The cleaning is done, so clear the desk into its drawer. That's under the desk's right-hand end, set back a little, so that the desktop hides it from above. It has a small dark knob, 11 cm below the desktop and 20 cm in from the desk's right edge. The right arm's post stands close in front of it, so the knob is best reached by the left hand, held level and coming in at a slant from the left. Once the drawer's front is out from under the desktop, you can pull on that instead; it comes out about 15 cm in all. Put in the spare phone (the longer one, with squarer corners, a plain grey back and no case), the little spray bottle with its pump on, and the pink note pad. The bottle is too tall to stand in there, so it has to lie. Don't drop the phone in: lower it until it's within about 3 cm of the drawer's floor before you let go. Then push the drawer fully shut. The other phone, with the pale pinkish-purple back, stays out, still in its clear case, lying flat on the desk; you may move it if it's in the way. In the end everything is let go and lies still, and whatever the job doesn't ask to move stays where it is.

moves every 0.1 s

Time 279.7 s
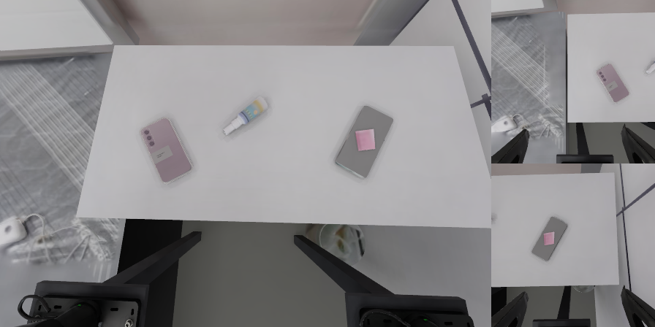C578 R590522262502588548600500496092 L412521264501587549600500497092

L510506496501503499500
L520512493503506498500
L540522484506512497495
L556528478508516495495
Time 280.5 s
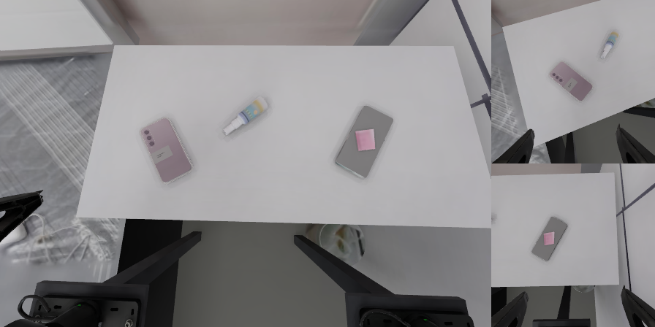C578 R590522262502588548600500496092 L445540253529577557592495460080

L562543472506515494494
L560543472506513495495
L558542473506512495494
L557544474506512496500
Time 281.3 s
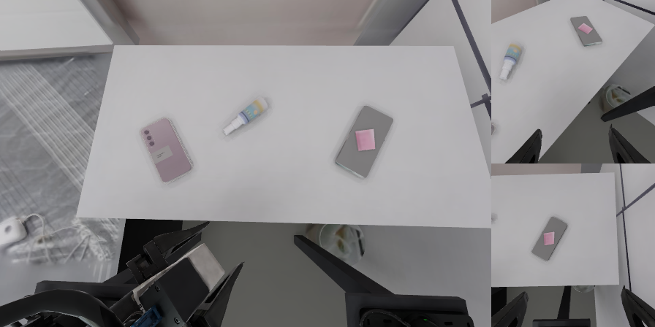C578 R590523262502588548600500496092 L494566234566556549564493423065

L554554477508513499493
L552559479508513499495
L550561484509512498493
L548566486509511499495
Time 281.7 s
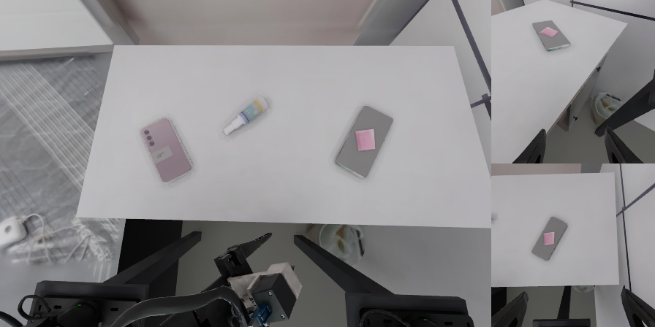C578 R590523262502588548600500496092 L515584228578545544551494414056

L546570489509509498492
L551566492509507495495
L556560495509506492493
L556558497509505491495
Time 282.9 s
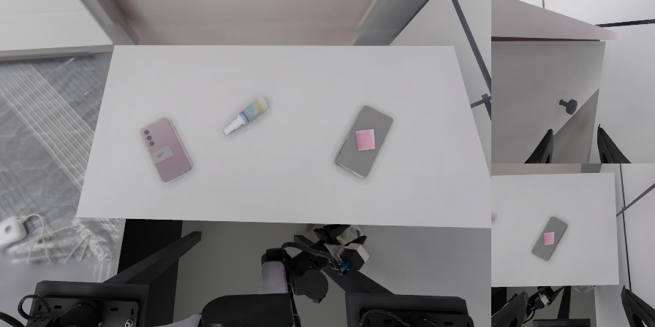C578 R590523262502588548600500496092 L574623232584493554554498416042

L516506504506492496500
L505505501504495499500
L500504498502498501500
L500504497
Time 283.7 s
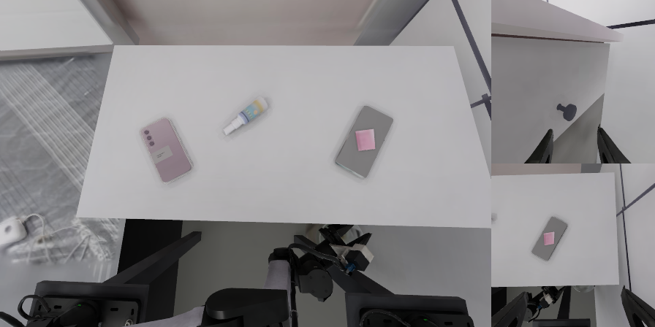C578 R590523262502588548600500496092 L577624233581489557558500418042

hold
hold
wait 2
L503501505500500501500
L507502509499500502500
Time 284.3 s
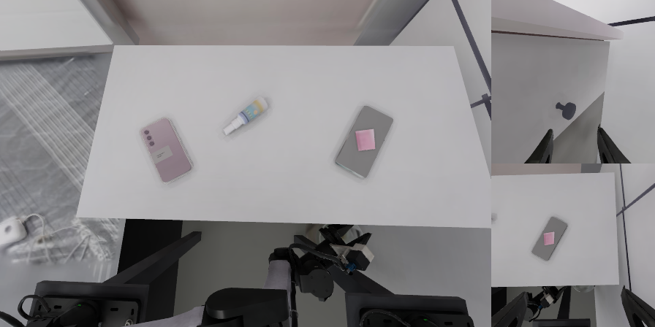C578 R590523262502588548600500496092 L578625233581490557558501418042

L509501513
L509500516498500501500
L510499517
L510498519
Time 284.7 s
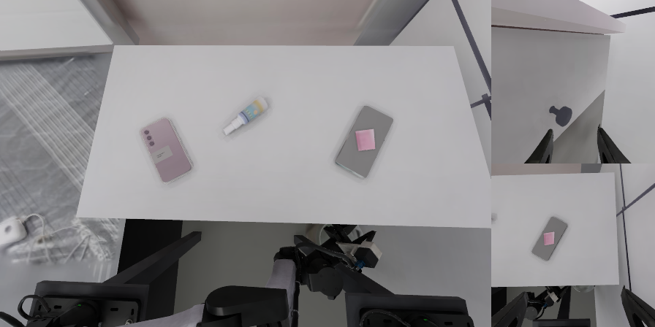C578 R590523262502588548600500496092 L582626235581493558558503419042

L509497518
L509498516
L505499512
L502499509
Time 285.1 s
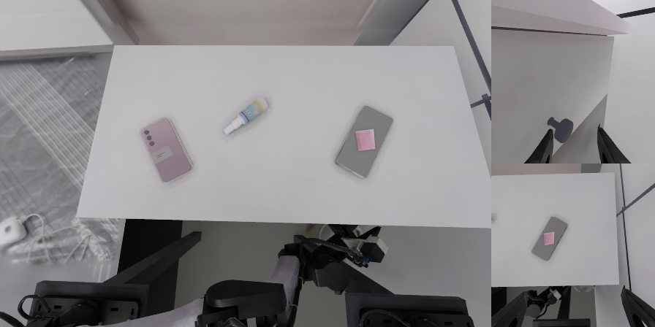C578 R590523262502588548600500496092 L585625237581493558558502419042

L500500508
L499500508
L499500508
L499500508
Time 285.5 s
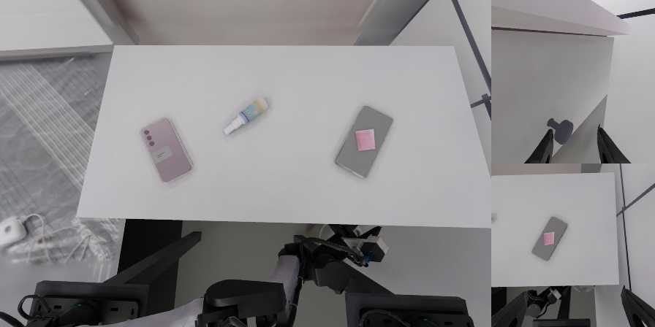C578 R590523262502588548600500496092 L585625238581493558558502419042

L499500508
L499500505
hold
hold
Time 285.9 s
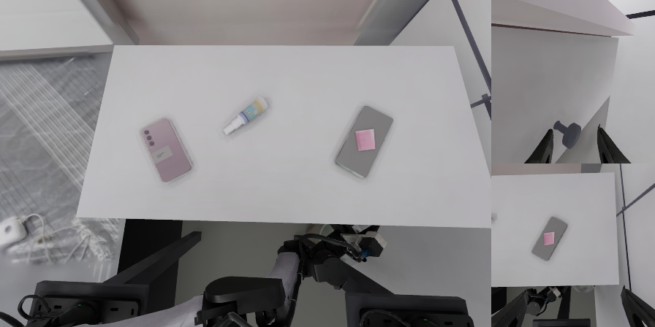C578 R590523262502588548600500496092 L585625239581493558558501418042

hold
hold
L500500500500500500465
L500500500500500500465
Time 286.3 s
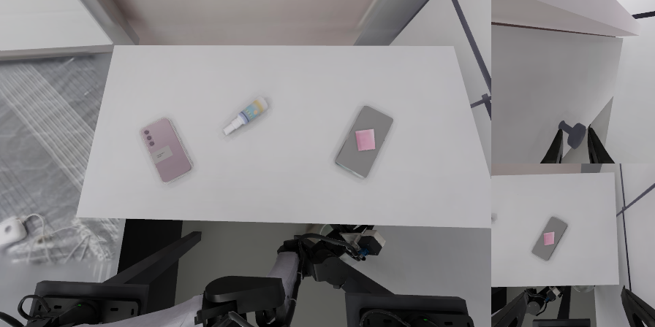C578 R590523262502588548600500496092 L584625241580493559560500420023

L502500496501502500485
L503500495501502500485
L503500495501502500485
L503500496
L503500496
L502500485500506501490
L501500476500509501490
L499501465501513501486
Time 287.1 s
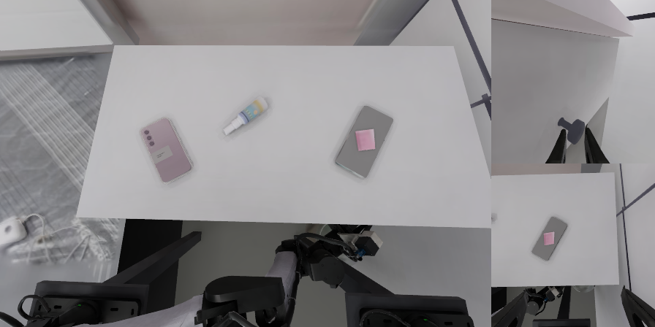C578 R590523262502588548600500496092 L583626239583492556556499417016

L499500457501514502491
L499500453502513502492
L499500452502512502493
L499500464502508503493
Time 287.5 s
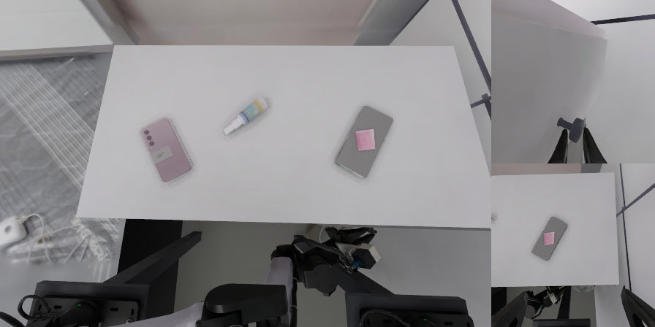C578 R590523262502588548600500496092 L583626229589491545544498410014

L500500475502505503494
L500499484502502503490
L500500487502502503490
L500500487502501503490
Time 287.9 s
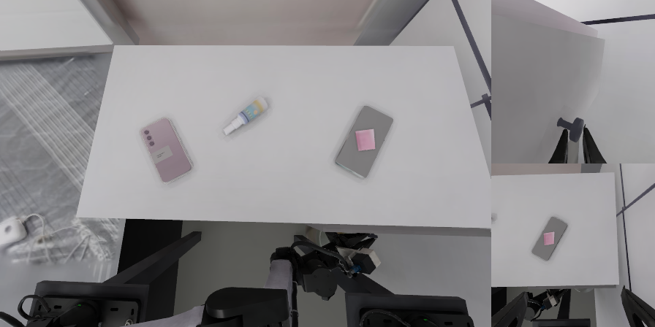C578 R590523262502588548600500496092 L583626227590492543543497410013

L500500487502501502490
L500500489503501502490
L500500489503501502490
L500500490503500502490
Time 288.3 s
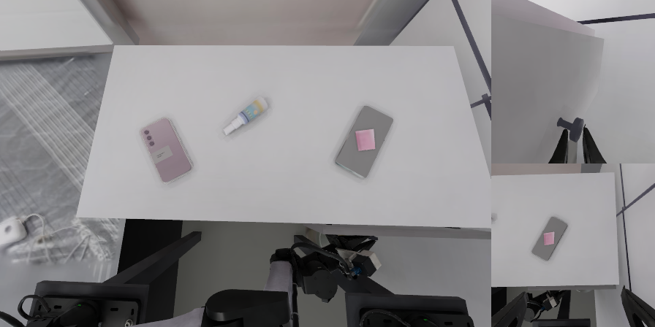C578 R590523262502588548600500496092 L582626225590492542542498409013

L500500493503500502490
L501500497
hold
hold
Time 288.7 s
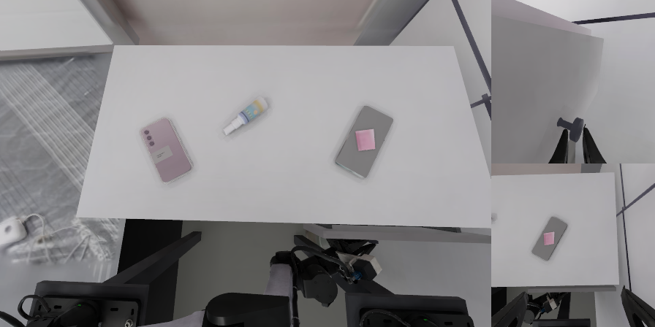C578 R590523262502588548600500496092 L582626224591492542542498409013

hold
hold
hold
R496510503498500500500 L501499501502500501519
R493520505495500500500 L501499501501500501519
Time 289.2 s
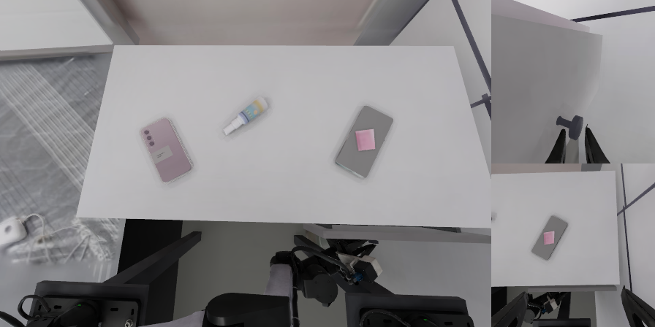C578 R589524262501589546600500497092 L582627223591494541541504409024

R486540510490500500492 L488498500498501500513
R481554515486501500492 L476495502492502497500
R478567517482502501490 L454489502487506505500
R478572518481503500493 L442479501482509511500
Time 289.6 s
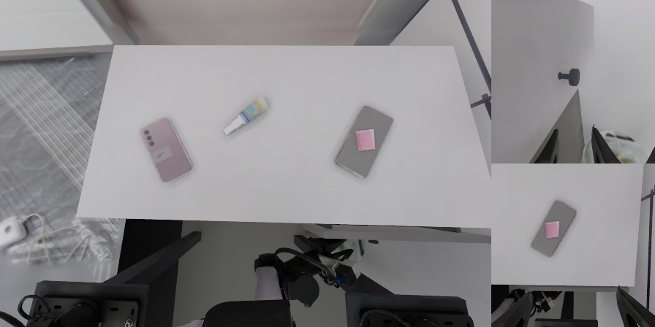C578 R582543267499595531600501499081 L568634219593510536534511407031

R477572517481503500490 L435466501484509514500
R476571517481503499493 L433463507489506514500
R477568516482503499491 L432469516498506514508
R477566516483503499494 L432475523505507514508
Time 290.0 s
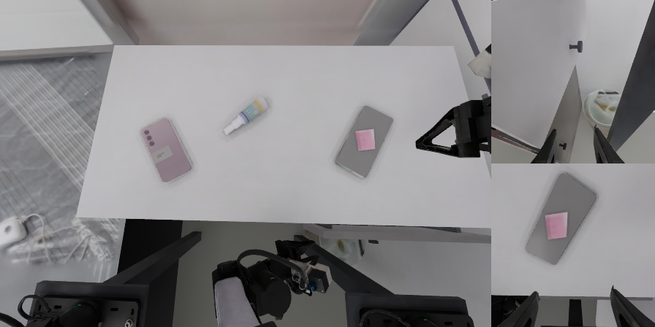C578 R574568273499600509600501499069 L542628219590536525521516404036

R482551512487503500495 L449478525506507510507
R486538509491502500500 L466478523506506505500
R493517506497502500500 L487481514502503499500
R495506505 L498486510499500497500
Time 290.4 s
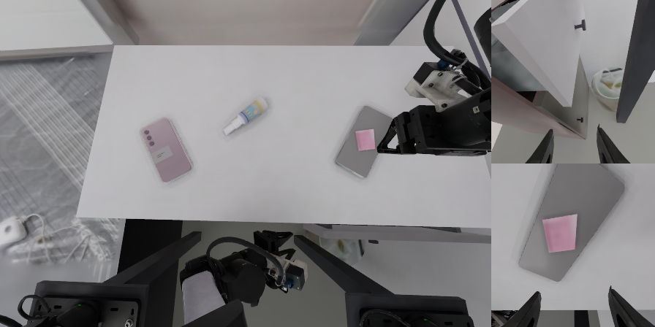C578 R571580274500600498600500498066 L529625223587545521509527404041

R497500504 L503488509496498495500
R497500504 L504488511495496494500
R497500504 L504488512495494494500
R496500504 L504488513494494494500
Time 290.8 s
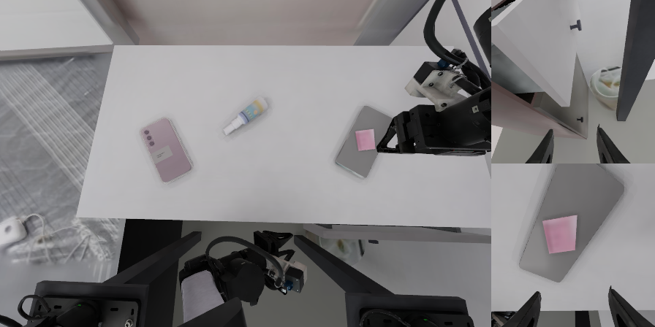C578 R570580275500600498600500497066 L529625223587545520507528404041

R497500503 L504488511494494495500
R498500503 L504491508495495495500
R499500503 L503495503496497497500
R499500502 L501500501497498499500
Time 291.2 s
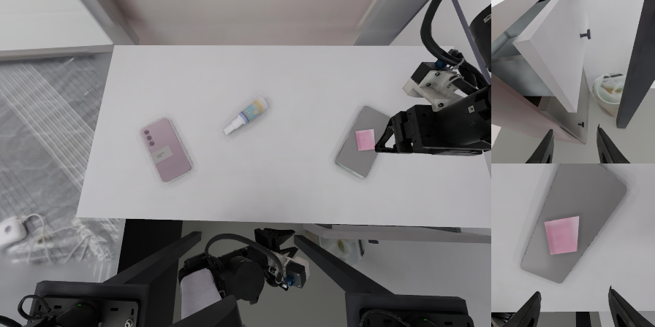C578 R570580275500600498600500497066 L530622225588542522512524404041

R499499502
R500498502
R500498502
R500498502
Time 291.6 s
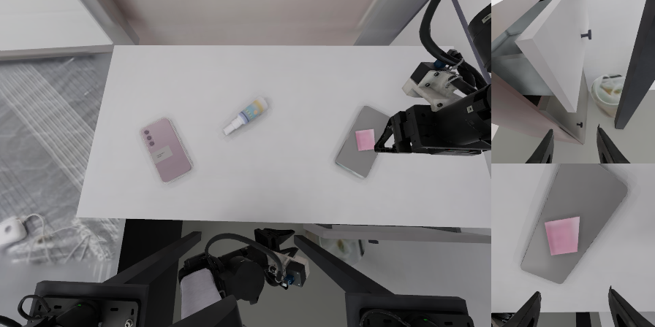C578 R570580275500600498600500497066 L530622225588542522513523404041

R500498502
R500498502
hold
hold
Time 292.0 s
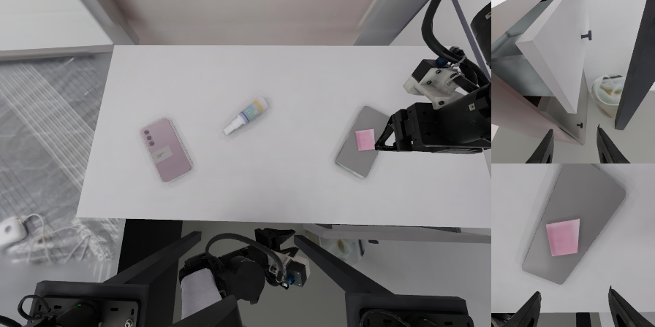C578 R570580276500600499600500497066 L530622225588541522513523404041

hold
hold
R497507504499498500500 L509505507503504500500
R494513510500496500500 L518509513506507499500
R491520514500495500493 L526513516508509499500
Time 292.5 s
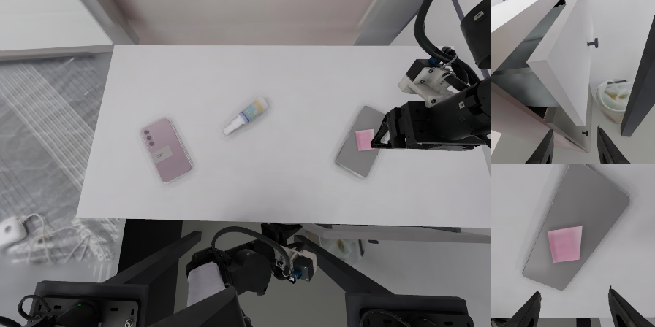C578 R569583278500600499600500498064 L536620230590537523513526404041

R489523516499494500493 L525523510507511502500
R492523515499495500500 L523523502505510503500
R495523513500496500500 L521518498503507502500
R498518508 L511515495501505502500
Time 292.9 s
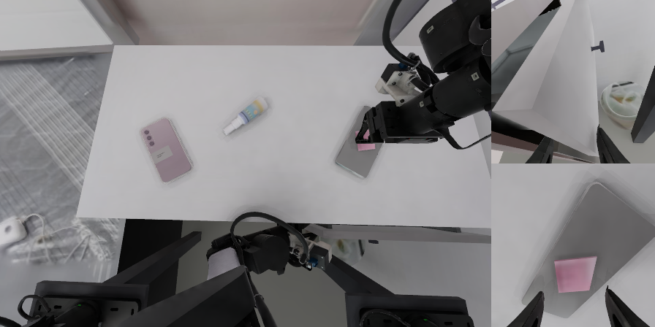C578 R567590283500600499600500501059 L545623234591536519508532405041

R499513505 L502515493500504503500
R500511502 L496515483497503503500
R500511502 L495514473495503501500
R500508500 L494513460492502500500
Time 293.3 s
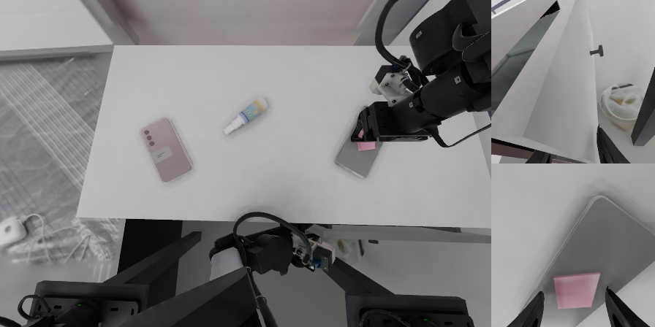C578 R566594285500600500600500502059 L546622232592534519508531405041

R501505499 L492513446489502499500
R500503498 L490516440487502500500
R500503498 L491517431486504500500
R500503498 L491517435488506501500
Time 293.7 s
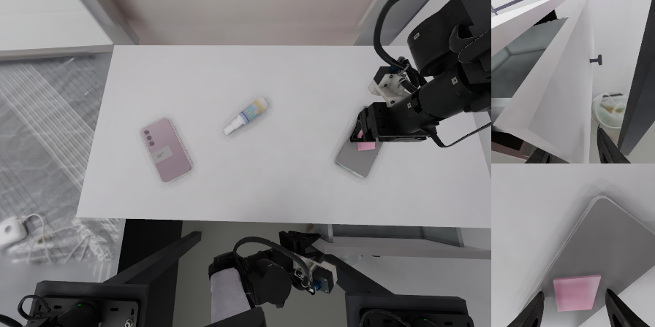C578 R566594285500600499600500502059 L546620221593530520514522403042

R501503498 L491518443489507502500
R501503498 L491518454491507503500
R500503498 L491518461493507503500
R500502498 L491518467495507504500
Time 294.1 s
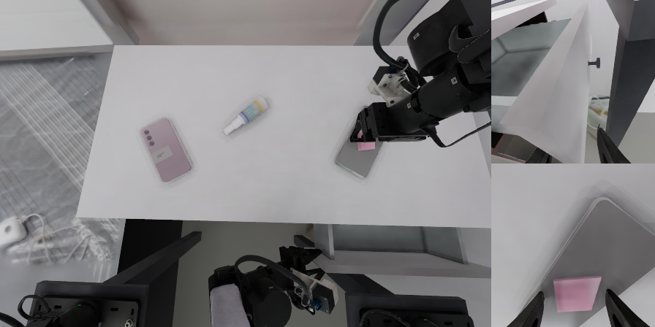C578 R566594285500600499600500503059 L546620213594530518514516402042

R501502498 L491518471496507504500
R500502498 L491518474496507504500
R500502498 L491518474497508504500
R500502498 L491519475497508505500
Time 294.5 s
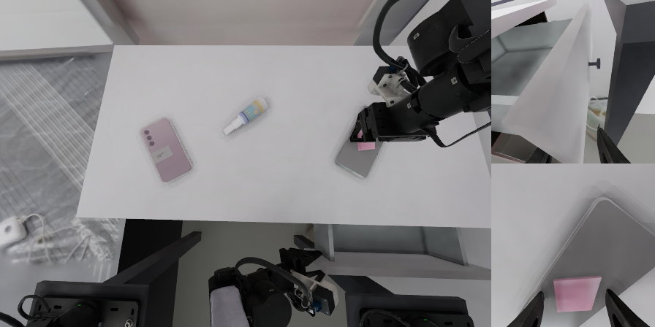C578 R566594285500600499600500503059 L546620212594529518514515402042

R501502498 L491518475498508505500
R500502498 L491518477498507505500
R500502498 L492517482498506505500
R500502498 L494513489498504504500
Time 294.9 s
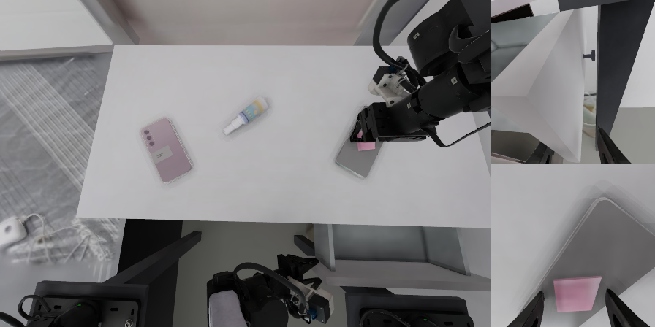C578 R566594285500600499600500503059 L544624206594532512508514401042

R500502498 L497505497
R500502498
R500502498
R500502498
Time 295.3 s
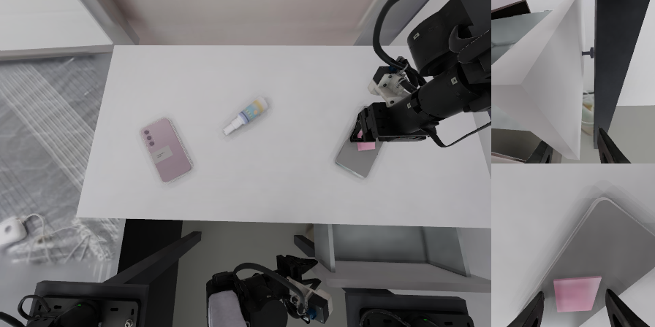C578 R566594285500600499600500503059 L544624206594533512508513401042

R501502498499500500460 L488497503498499503500
R500502498499500500460 L477493505496497505500
R498502498499500501461 L468476509494494506500
R499501498499500501461 L472450518495488502500
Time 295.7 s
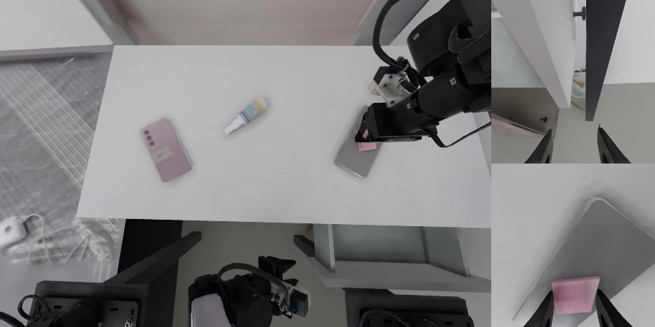C578 R567594285501600500600499503040 L530630203586550507504508400042

R499489498499500501461 L484418528497483496500
R499478498 L487407536498479495500
R499461497500503501490 L484402541499476495500
R500445504505506501490 L482399547500473495500
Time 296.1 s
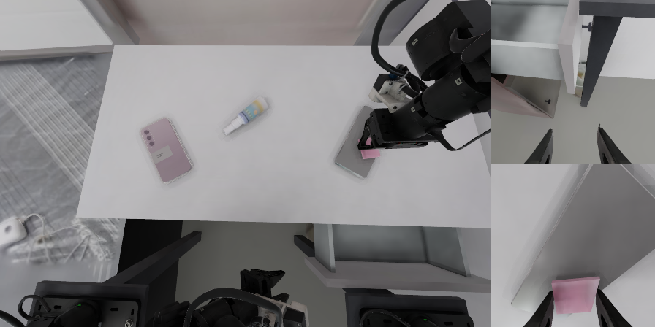C578 R567592279501599490600499503040 L519609204579560510512501401042

R503449499509515500490 L480400557500472495500
R507457490511525500490 L479402564501472496500
R513470471510537499490 L480415578501473499506
R516483456507545499490 L488421588501476500506
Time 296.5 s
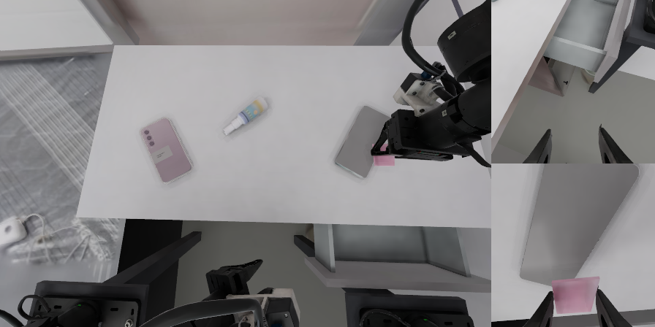C578 R569585271501600493598498482040 L506588219566572522534497406046

R519489450506551499490 L493434596501480501510
R520490450506554499490 L493446597502485503507
R519491452507556499490 L493458599502488506509
R519492452507556498490 L491470600501490510506
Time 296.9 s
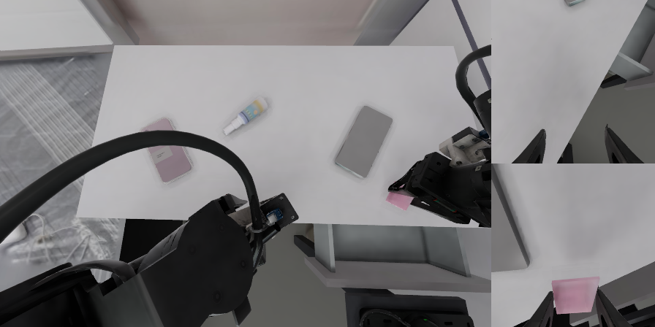C578 R575586250500600493577496436040 L501579246551583524551493414058

R519494452506556498490 L491478601501491511507
R519495452506556498490 L491482603502492511505
R519497453506555498490 L491488602503492511507
R518498454506553497490 L490493601503492511500
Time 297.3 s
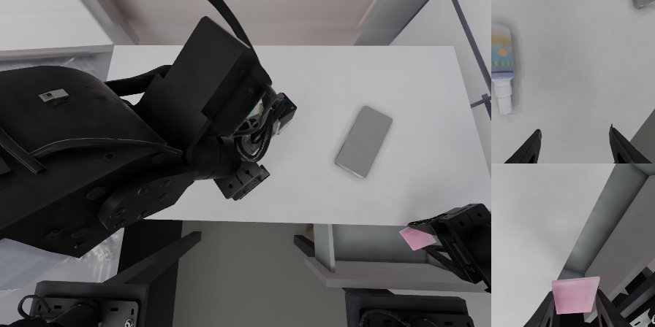C578 R580588232498600495533496406040 L499581272534593515560491420067

R514497465505543498490 L490492585505493509500
R512496476504534498490 L490490570507494507500
R508495490504521498490 L490484549510496504500
R505494497504512498490 L491481538512497502500
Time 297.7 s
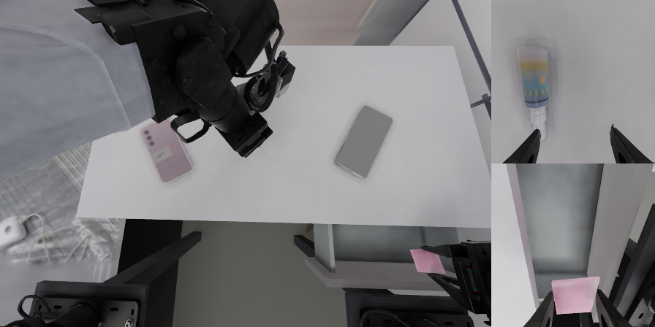C578 R583588223498600496503496400040 L499584285528595511563491423068

R504493502504507498490 L489481530512497502500
R504493502503505498490 L488482529511497503500
R503494502503504498490 L488483529511497503500
R503494502503504498490 L488486524509497503500
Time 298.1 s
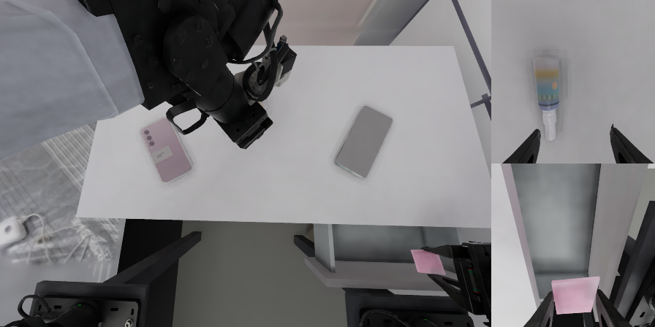C578 R583588223498600497500497400040 L498581289529594516563494423068

R503494503503503498490 L490493515506497503500
R503496502502502498490 L494495509505499502500
R503497503 L498496505503499501500
R503497502 L500496503
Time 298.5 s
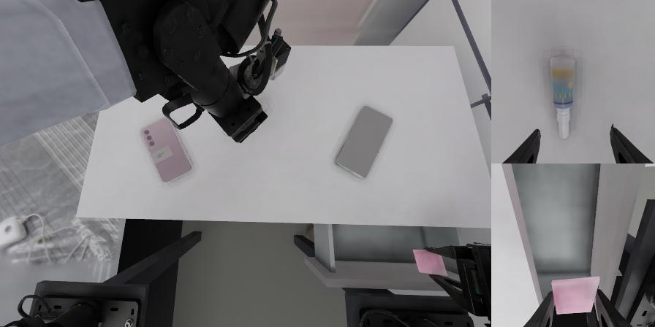C578 R583588223499600498497498400040 L496580292525595520564499423068

R503497502 L501496502
R502497503 L501496501
R501498503 L502496501
R501498503 L501497500
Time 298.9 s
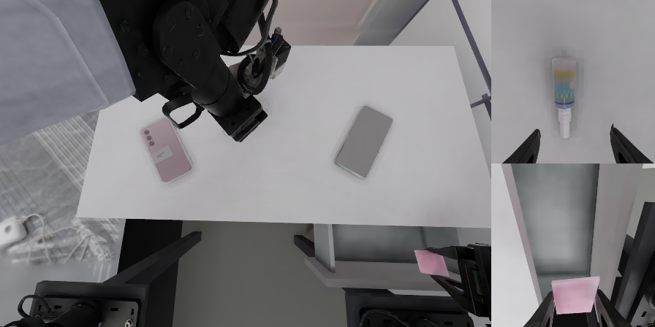C578 R584587223500600498497498400040 L496580292525595521564500424068

R501498503 L501497500
R500498503 L501498500
L501498500
L501498500
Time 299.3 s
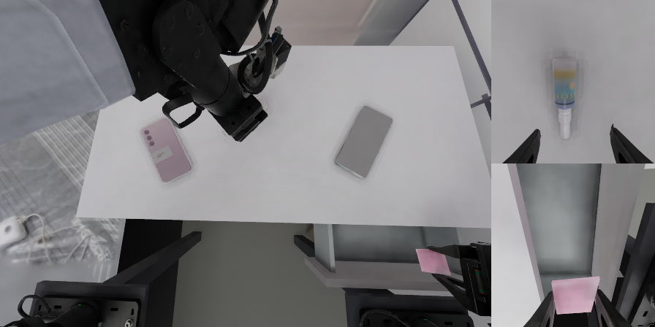C578 R584587223500600499497499400040 L496580292525595521565500424068

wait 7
R500512497 L501507507500500500492
R500524494 L503516515500499500492
R499543489 L504528519500499500491
R497557483495500502490 L503545516497500502495
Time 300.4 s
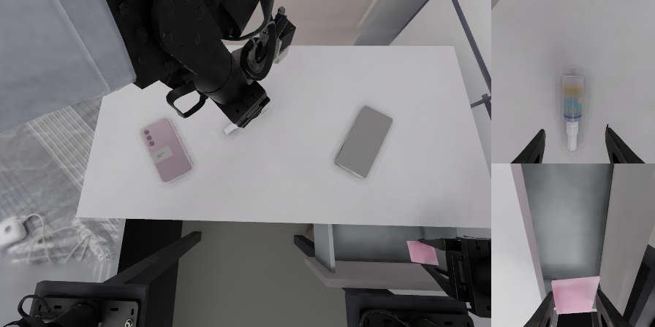C578 R585594226501600505497505400040 L499579299529592526566501425057

R497553483494499502490 L500551507494500504500
R496546482493499502490 L501545503495501504500
R496528484495499502490 L501534502496501503500
R496515485495499502490 L501528501497501502500
